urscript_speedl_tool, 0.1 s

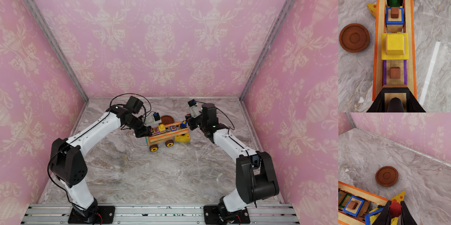R 95 691 547, -49 51 71, 83 1 56, 14. L -111 714 464, 47 87 16, 32 0 -95, 31. Camera 872, -1 77 64, 100 1 0

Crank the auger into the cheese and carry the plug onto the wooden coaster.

speedl(in_tool([-0.019, -0.016, -0.028, 0.00, 0.00, 0.00]), a=5) # right
rq_move(255) # right
speedl(in_tool([0.000, 0.000, 0.000, 0.00, 0.00, 0.00]), a=5) # left
rq_move(187) # left
